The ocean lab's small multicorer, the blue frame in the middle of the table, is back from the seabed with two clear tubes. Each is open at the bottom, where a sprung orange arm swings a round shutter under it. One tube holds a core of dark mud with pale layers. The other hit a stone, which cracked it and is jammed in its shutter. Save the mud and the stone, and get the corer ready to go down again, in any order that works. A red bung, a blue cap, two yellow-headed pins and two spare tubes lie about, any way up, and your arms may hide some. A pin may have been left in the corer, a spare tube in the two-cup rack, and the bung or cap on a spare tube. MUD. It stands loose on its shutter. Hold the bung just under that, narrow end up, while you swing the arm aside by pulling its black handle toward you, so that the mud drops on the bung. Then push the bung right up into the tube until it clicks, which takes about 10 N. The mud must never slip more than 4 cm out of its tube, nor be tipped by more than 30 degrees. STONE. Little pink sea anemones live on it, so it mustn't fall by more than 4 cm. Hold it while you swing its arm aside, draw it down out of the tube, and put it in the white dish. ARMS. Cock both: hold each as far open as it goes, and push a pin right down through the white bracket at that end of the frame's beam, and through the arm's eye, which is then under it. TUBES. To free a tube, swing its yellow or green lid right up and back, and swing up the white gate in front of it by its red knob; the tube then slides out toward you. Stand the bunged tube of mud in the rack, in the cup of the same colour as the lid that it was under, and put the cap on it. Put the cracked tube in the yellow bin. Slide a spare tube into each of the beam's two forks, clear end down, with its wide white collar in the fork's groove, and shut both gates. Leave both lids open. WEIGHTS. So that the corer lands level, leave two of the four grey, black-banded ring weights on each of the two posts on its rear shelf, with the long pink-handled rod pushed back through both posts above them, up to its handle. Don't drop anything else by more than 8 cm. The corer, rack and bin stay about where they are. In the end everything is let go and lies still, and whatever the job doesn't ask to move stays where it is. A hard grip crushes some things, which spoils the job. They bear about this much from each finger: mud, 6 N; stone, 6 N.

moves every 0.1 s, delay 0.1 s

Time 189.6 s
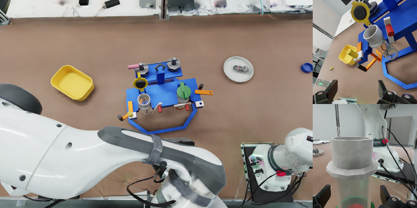C571 R563711227586517548549500413084e590624192 L488656272448552568578561513070e422576262

L511522527523500484500
L511522527522500483500
L511523527521501483500
L511523528521501483500
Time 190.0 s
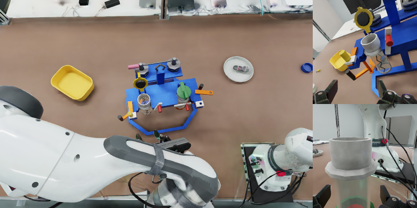C571 R563711227586517548549501413084e590623192 L490662278455546577587541526070e423577261

L510523528520502483500
L510524527520502482500
L509524526518502483500
L509523526517502484500
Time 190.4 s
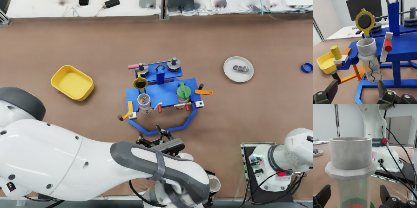C571 R563711227586517548549501413084e590623192 L492669283463538585593518533070e424578261

L508517521512502489500
L506514520509502493500
L505511520507503495500
L505509520506503496500
